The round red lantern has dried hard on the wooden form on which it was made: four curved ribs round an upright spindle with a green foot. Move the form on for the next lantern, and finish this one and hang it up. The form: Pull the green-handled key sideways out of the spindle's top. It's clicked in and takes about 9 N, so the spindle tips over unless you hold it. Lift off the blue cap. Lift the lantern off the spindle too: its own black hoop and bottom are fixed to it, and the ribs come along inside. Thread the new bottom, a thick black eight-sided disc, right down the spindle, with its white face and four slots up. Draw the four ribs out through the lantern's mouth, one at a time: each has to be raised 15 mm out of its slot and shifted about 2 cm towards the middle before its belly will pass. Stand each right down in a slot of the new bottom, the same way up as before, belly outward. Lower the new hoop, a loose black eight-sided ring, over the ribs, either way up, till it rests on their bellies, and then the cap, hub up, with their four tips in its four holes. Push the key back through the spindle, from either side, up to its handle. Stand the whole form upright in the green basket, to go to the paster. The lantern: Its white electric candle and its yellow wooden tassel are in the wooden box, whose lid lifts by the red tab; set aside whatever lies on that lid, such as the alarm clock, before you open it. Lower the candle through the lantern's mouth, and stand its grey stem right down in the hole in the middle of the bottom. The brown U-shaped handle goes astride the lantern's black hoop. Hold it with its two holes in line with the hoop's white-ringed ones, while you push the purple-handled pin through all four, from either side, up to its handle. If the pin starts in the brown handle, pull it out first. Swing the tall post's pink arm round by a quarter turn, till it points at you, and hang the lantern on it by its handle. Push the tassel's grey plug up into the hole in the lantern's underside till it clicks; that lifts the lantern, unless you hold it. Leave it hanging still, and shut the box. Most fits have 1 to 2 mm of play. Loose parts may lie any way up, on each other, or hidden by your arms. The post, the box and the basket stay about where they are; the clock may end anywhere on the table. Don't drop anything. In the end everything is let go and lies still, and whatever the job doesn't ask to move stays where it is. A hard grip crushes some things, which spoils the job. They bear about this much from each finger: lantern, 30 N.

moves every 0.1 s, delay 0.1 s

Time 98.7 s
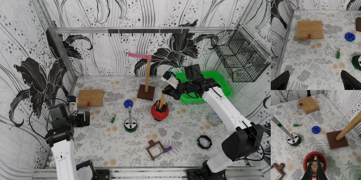C551 R539660380430564533543501590010 L429672351500567574600500501091

R522463488498512498491
R516469486499519499491
R497490483499525500491
R482499482501529501491
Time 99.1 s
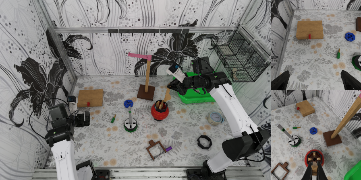C551 R543648377435565541554501584010 L429672351500567574600500501091

R474509485502530501491
R475510495503533502491
R485507506505531503491
R487506507505531503491
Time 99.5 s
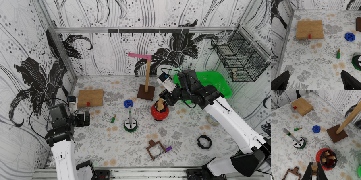C551 R530655367446568549569503573010 L429672351500567574600500501091

R486505504506532504491
R485502501507529504491
R482506499506528504491
R483509501505528503491
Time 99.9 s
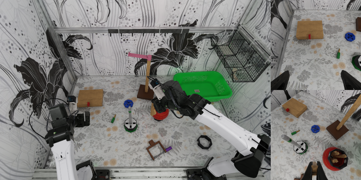C551 R522659362456567560582502557010 L429672351500567574600500501091

R483513502504526502491
R481515501504526501491
R480512500505527501491
R482506500506526502491
